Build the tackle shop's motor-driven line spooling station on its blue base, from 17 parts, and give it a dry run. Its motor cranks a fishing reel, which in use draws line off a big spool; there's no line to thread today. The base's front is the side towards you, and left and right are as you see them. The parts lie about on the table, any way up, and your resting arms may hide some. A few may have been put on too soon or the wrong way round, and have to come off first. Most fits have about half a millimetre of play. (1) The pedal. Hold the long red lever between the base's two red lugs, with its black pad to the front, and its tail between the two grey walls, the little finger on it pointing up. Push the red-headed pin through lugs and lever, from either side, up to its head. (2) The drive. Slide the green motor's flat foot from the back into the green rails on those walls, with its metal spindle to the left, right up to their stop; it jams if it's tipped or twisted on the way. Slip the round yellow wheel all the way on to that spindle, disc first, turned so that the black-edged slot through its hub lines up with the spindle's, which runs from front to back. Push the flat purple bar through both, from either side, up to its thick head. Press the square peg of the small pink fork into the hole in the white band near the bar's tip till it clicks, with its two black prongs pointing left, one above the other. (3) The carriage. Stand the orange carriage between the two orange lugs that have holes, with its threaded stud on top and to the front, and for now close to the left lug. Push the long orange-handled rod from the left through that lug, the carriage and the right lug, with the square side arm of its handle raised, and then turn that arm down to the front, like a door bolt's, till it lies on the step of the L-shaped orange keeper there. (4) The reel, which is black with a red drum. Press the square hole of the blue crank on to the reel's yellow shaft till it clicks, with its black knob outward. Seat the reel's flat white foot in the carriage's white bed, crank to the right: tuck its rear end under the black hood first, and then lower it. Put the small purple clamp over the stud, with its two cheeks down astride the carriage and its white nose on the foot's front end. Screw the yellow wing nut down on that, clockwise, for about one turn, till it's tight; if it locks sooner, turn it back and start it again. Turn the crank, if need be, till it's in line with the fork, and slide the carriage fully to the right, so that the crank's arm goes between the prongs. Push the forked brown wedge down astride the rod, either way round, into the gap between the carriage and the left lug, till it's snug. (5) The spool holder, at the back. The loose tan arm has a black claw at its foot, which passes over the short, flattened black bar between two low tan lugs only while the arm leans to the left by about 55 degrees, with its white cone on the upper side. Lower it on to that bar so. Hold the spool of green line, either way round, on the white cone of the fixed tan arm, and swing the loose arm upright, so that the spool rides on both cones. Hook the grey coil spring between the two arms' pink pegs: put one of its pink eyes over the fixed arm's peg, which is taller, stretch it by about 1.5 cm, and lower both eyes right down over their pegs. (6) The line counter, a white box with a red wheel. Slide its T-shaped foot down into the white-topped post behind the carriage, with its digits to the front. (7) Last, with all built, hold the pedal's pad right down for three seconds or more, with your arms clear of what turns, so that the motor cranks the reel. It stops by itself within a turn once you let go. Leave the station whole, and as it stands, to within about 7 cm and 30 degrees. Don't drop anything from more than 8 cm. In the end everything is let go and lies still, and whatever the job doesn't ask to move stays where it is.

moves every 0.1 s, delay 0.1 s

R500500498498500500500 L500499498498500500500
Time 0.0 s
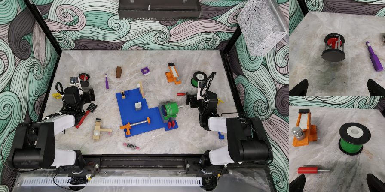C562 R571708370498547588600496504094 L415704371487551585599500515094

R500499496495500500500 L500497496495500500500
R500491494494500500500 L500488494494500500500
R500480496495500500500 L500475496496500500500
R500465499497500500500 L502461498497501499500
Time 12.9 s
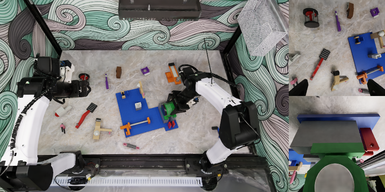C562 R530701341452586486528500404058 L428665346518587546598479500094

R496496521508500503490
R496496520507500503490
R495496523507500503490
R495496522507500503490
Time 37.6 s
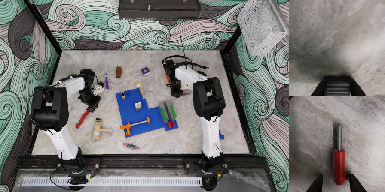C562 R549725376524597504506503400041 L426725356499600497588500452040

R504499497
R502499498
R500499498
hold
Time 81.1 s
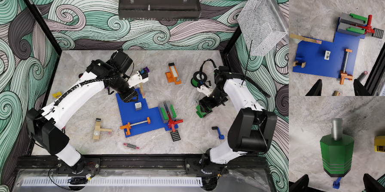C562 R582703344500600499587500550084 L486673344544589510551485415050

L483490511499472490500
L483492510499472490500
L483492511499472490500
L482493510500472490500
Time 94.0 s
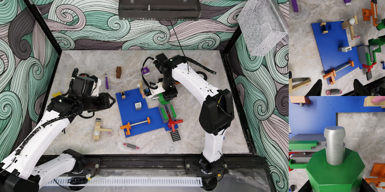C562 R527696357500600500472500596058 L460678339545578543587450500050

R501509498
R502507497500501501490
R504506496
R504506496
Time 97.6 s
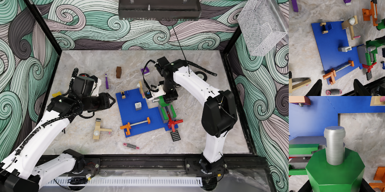C562 R527700355497600499472500596058 L460678339545578543587450500050

R501502497
R502502496
R502502495
R503502493
R504502491499500498490
R505502488498500497490
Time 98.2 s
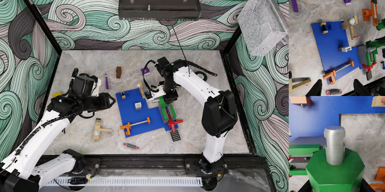C562 R527700355497600499472500596058 L460678339545578543587450500050

R505502486497500497490
R506503484497500497490
R506503482496500497490
R507503481495499496490
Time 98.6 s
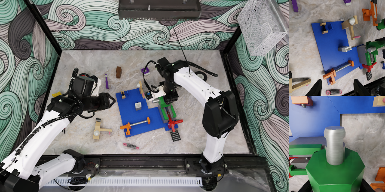C562 R528700354497600499473500596058 L460678339545578543587450500050

R507503481494499496490
R508503479493499495490
R509503476492499495490
R510504473491499494490
R511504471490499494490
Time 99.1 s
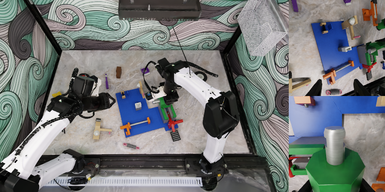C562 R528700353497600498472501596058 L460678339545578543587450500050

R512504470490499494490
R512504470489500494490
R512505469489500494490
R512505468489500494490
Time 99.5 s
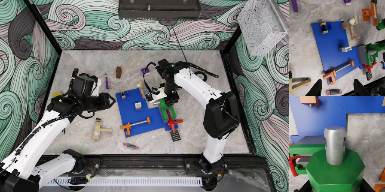C562 R528700351498600497472502596058 L460678339545578543587450500050

R512505468489500494490
R513505466489500494490
R513505464489499494490
R513505465489499493490
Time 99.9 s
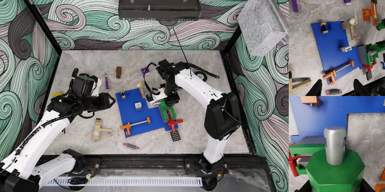C562 R529700350497600498473501596058 L460678339545578543587450500050

R513505463488499493490
R514505461488499493490
R514505461488499493490
R514505459487500493490
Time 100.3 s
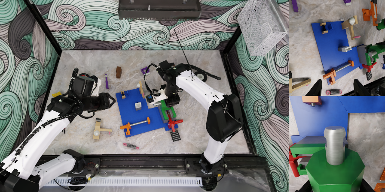C562 R529700350497600500473499596058 L460678339545578543587450500050

R515505457486500493490
R515505456486499493490
R516505454485499492490
R517505451484499492490
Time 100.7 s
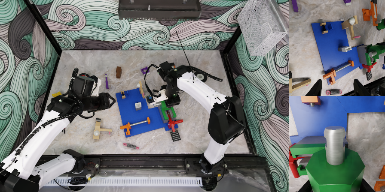C562 R529700349496600503473497596058 L460678339545578543587450500050

R517505451483499492490
R518506448482499492490
R519506446481499491490
R519506445481499491490
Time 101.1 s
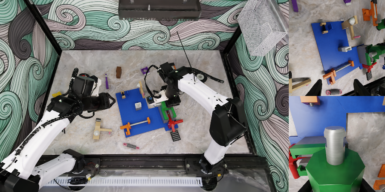C562 R529699349496600505473494596058 L460678339545578543587450500050

R520506443480499491490
R521506440479498491490
R521506440479498491490
R500500500500500500490
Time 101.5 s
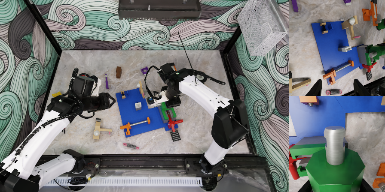C562 R529699348495600508474491596058 L460678339545578543587450500050

R500500500
hold
R499500497
R499500497
R499500498
R500500498
R500500498
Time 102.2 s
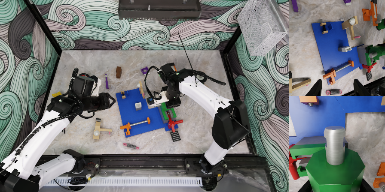C562 R529699348495600508474491596058 L460678339545578543587450500050

R500500498
R500500498
R500500500
R500500503
R500500505
R498500507
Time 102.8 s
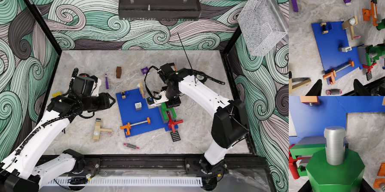C562 R529699348496600506474493596058 L460678339545578543587450500050

R498500506
R498499506
R499499505
R498499506503501501490
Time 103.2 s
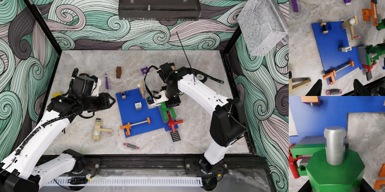C562 R529699348496600505473494596058 L460678339545578543587450500050

R498499506503500501490
R498499506503501501490
R499499505
R499499504
R499499504
R499500504
R499500504
R499499504
R499500504
R499500504
R499500504
R499499504
R499500504
R499500503
R499500503
R499500503
R499500503
R499500503
R499500503
R499500503
R500500500499499500490
R501501497497499499490
R502501494495498498490
R502502492494498498490
R503502489492498497490
R504503487490498496490
R505503484487498495490
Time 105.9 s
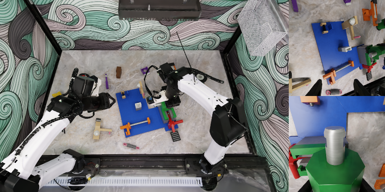C562 R529700349497600504474495596058 L460678339545578543587450500050

R506503482487497495490
R506503478487497495490
R507503475487497495490
R508503473487498495490
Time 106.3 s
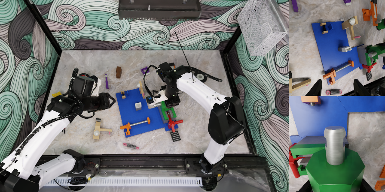C562 R529700349498600503474497596058 L460678339545578543587450500050

R510503470486498495490
R511504468485498495490
R511504466485498494490
R512504463484498494490
R513504460484498494490
R514504458483498494490
R514505456483498494490
R514505457483498493490
R515505455482498493490
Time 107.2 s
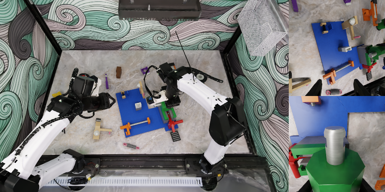C562 R529700348497600504474495596058 L460678339545578543587450500050

R516505452482498493490
R516505452481498493490
R516505450481497493490
R517506447479497492490
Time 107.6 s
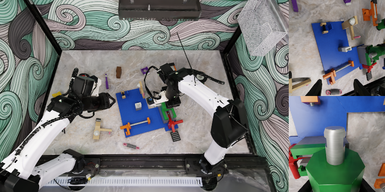C562 R529699348496600506474493596058 L460678339545578543587450500050

R517506446479498492490
R518506444478498492490
R519506441478498492490
R520506441477498492490
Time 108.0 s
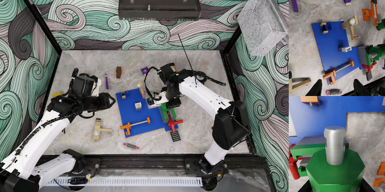C562 R529699348496599509474490596058 L460678339545578543587450500050

R520507438476498491490
R500500500500500500490
hold
R501501496
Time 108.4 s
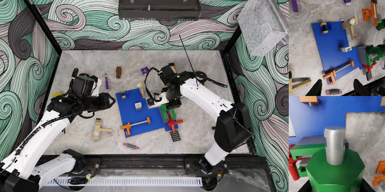C562 R530699348495599511474488596058 L460678339545578543587450500050

R500501496
R501501496
R501501496
R501501498
R501501501
R500501503
R499501505
R499500504
R499500504
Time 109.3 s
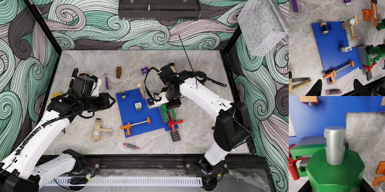C562 R529699348496599510474489596058 L460678339545578543587450500050

R499500503
R499500503
R499500503
R499500503
R499500502
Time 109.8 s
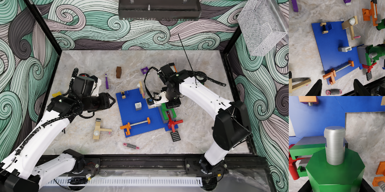C562 R529699348496599509474490596058 L460678339545578543587450500050

R499500502
R499500502
R499500502
hold
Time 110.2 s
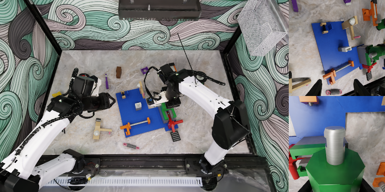C562 R529699348496600509474491596058 L460678339545578543587450500050

hold
R501501499498500499490
R502501496495500498490
R503502492493500497490
R504502490492499497490
R505502487491499497490
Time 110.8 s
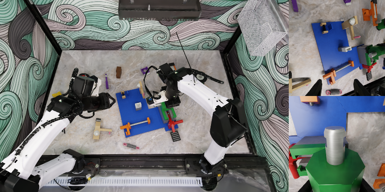C562 R529700349497600505473494596058 L460678339545578543587450500050

R506503484489499496490
R507503480487499495490
R508503478486499495490
R509503475487499495490
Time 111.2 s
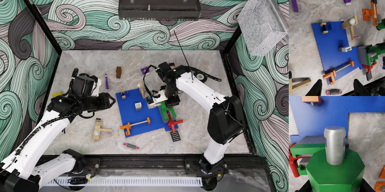C562 R529700349499600501472499596058 L460678339545578543587450500050

R510503472487499496490
R511503469488499495490
R511503466487499495490
R512503463486500495490
R513503462486500495490
R515503459485500494490
R516503457485500494490
R516503455485500494490
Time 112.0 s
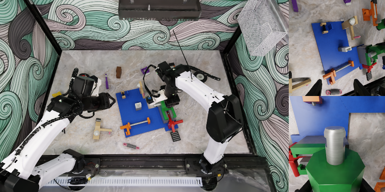C562 R529700349499600501472499596058 L460678339545578543587450500050

R517504453484500494490
R517504453483500493490
R517504451483500493490
R518504449483500493490
